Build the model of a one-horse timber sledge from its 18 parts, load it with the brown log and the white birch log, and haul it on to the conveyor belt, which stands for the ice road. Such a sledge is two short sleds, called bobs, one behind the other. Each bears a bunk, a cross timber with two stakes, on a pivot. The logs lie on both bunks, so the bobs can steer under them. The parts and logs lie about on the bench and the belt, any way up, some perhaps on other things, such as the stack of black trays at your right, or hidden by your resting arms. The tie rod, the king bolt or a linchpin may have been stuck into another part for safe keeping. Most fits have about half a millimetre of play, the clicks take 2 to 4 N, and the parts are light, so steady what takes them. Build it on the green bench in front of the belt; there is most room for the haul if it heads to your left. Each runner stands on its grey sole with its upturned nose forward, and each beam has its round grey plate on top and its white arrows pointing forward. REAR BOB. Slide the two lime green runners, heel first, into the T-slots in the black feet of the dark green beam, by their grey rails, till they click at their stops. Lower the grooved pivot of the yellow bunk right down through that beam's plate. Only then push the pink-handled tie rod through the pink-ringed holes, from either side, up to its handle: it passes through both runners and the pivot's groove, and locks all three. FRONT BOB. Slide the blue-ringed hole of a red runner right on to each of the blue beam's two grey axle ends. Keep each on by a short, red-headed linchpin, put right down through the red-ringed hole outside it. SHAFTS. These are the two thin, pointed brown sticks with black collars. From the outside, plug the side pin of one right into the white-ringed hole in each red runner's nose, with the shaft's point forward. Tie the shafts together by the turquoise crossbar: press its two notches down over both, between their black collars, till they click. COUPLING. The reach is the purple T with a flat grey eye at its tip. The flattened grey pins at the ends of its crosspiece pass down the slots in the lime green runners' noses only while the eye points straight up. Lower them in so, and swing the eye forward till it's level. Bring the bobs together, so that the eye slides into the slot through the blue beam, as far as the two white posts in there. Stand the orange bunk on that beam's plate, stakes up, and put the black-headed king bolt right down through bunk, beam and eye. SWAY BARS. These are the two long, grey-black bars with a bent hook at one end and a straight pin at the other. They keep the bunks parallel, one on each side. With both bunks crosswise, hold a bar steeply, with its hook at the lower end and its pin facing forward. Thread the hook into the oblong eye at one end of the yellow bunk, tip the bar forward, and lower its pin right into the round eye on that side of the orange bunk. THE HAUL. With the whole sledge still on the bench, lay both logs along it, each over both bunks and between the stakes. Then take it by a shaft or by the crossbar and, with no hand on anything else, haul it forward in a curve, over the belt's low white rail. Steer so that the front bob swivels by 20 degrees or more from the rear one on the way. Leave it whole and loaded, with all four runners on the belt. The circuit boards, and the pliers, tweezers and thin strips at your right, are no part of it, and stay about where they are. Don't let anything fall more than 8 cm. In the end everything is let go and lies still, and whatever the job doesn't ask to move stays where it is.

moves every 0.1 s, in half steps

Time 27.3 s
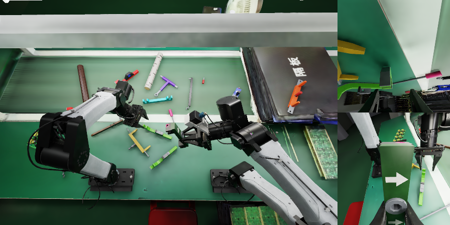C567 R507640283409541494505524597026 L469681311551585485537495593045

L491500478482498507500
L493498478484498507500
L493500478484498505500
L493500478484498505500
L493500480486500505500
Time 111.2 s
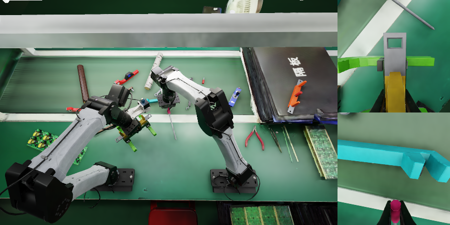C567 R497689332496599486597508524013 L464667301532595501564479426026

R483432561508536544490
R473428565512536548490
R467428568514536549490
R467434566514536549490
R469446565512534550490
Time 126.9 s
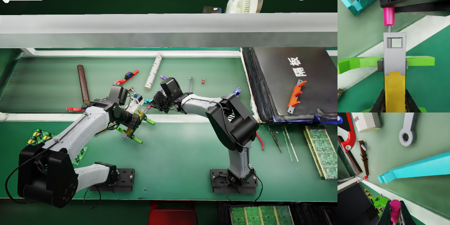C567 R472685336429568519560573466013 L460679312530595511585479452026

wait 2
R498498498
R498498494502502500490
R496498492
R496498492
R496496492 L500498506
R498494494 L502498506
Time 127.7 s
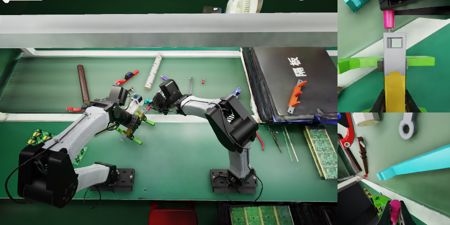C567 R470685335429567519560573467013 L460679311529595509586479453026

R496494492 L502498506
R496496492 L502498506
R496494490 L502500506
R493494488 L502498506
R491496484498502500490 L502500506
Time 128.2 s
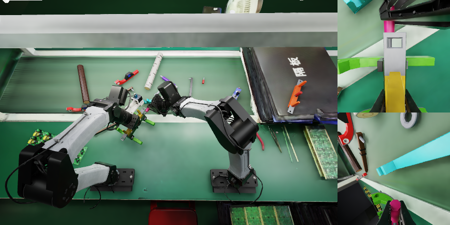C567 R469685332429567520560573467013 L460679311529595510586479453026

R491498482496502502490 L502500504
R489498482 L502500504
R489500480 L502500504
R491500484 L502500504
R493500484
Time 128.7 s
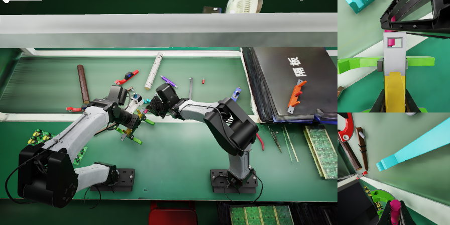C567 R467684330428567520559574467013 L460679311529595510586479453026

R495500482498504498490
R493498480
R493498476498502496490
R497500482
R502500490
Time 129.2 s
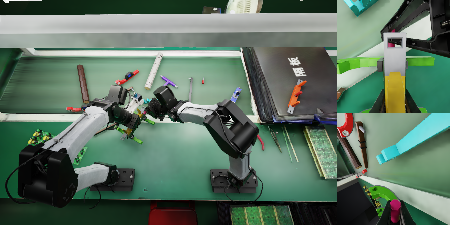C567 R466684327429567521560574468013 L460679312529595511586479453026

R502502492
R502502492
R502502492
R502502492
R502502492
R502500492
R502500494
R500500494
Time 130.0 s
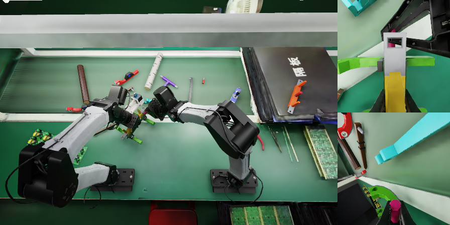C567 R466684327430568522560573467013 L460679312530595511585479452026

R500502494
R500502496
hold
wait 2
R500502496500498500514
R500502494498498498510
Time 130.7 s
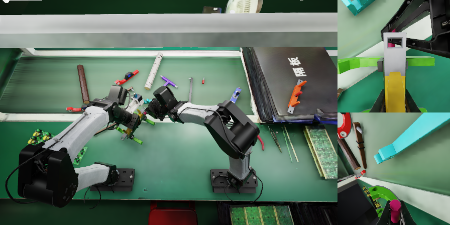C567 R466684326430568521560572466019 L460679312530595511585478453026

R512494493498498498508
R526484501 L494506492
R536476504 L494506492
R538472506504502500500 L492506492
R528482509 L492506492
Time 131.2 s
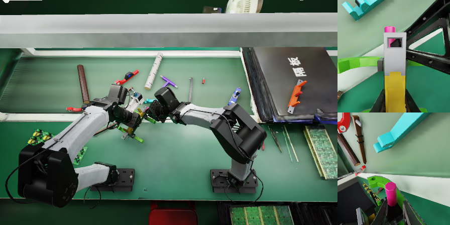C567 R468681322430569519560572465023 L461678313532594512585477453026

R521490515 L492506492
R515496521 L492506490
R513498523506500500500 L494506490
R513498523506500500500 L496506490
R513496525508502500500 L498504490
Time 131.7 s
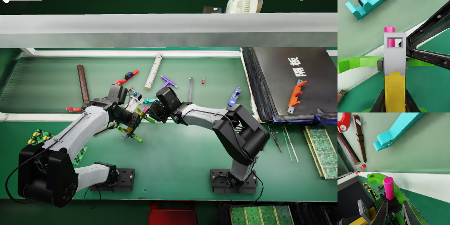C567 R470680323429568519560572465023 L460678313530595512586479453026

R511498522506502500500 L498504490
R505498514 L498504490
R500498508 L500504492
R498498506 L500504494
R498498504 L500504494
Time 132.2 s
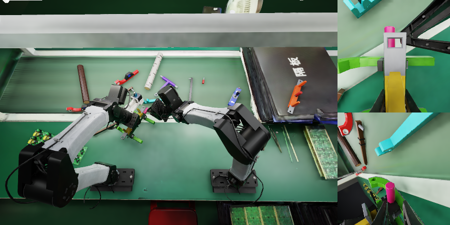C567 R471680324430568520561572466023 L460678312530595511586479453026

R498496504 L500504496
R496496504 L500502496
R496496504
R496498504
R496498502
R498498502
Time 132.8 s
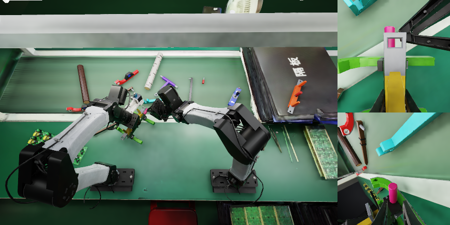C567 R471680324429568520560572466023 L460679312529595511586479453026

hold
hold
R528496507506492490523
R559492513509486480523
R571492513511482475513
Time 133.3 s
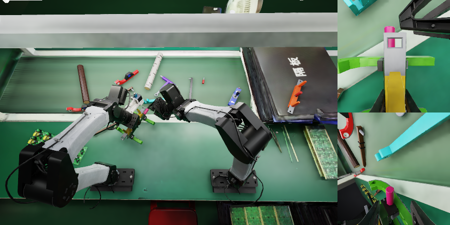C567 R475680327432571521564570469045 L460679312529595511586479453026

R580486508513478471500 L496500506502488500490
R582486498513472467500 L493500512500478502490
R578492493509472470500 L491498516502474502490
R580494492509474468500 L523496515504476504490
R582496488509474468500 L554494508506478504490
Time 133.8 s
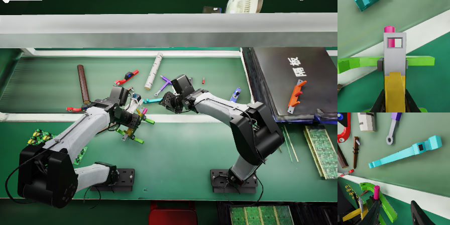C567 R490678331442579520577561483045 L461680311527596511589480460026

R584494490509472468500 L580492498506480504490
R562494489505478476500 L554492506506478502490
R564492493507478474500 L550492510508474502490
R568494491507478472500 L557492513508472504490
R580490494509476470500 L574492509508474504490
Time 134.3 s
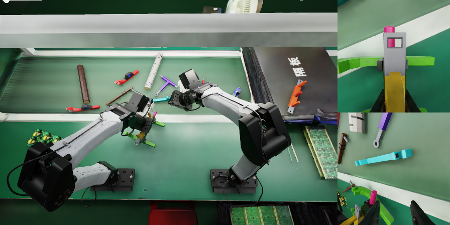C567 R501677333450585518586551495045 L473680307523596513592483464026

R588486500511476467500 L586490508508474504490
R590484500510474465500 L587488516508470504490
R586486496510474465500 L583486520510470504490
R588486496508472466500 L585488518510470504490
R590488496508472466500 L585490514510470506490
